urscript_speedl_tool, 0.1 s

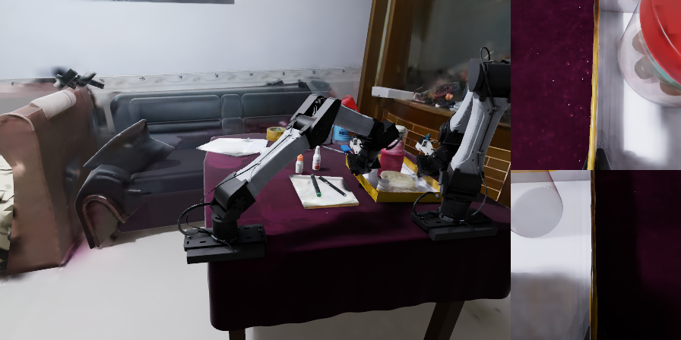R 610 441 962, -7 79 61, 100 8 1, 2. L 379 435 968, 3 79 61, 100 -6 2, 2. Camera 458, 0 40 92, 100 0 0

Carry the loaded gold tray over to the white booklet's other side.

speedl(in_tool([-0.039, -0.002, 0.007, 0.02, -0.14, 0.03]), a=5) # right
rq_move(255) # right
speedl(in_tool([-0.036, -0.012, 0.022, 0.06, -0.10, 0.06]), a=5) # left
rq_move(255) # left
